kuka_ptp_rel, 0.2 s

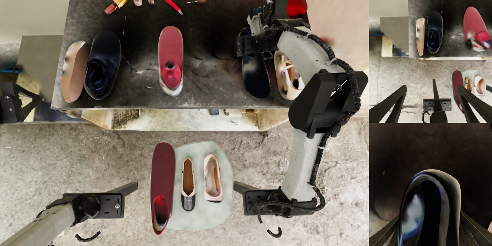R joints 2 145 124 -41 -3 -6, 599 -273 31, 46 8 -88, 17 -99 0, 93. L joints 12 76 97 -85 6 11, 267 350 314, 46 0 -89, -1 -100 0, 94. Camera 135 2 638, 23 -1 -97, -2 -100 1

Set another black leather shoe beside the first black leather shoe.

R: PTP_REL {A1 -0.01, A2 0.15, A3 0.20, A4 -0.05, A5 -0.02, A6 -0.08}
R: GRIP(90.0)
L: GRIP(93.8)
